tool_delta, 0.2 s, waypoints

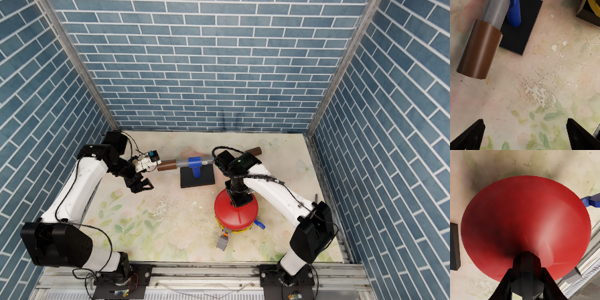R 57 728 332, -1 100 1, 41 1 -91, 30. L -296 695 409, 37 91 21, 51 -1 -86, 86. Camera 899, 1 78 63, 100 -2 0

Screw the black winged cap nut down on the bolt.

R500501503501499510470 L500500500500500500501
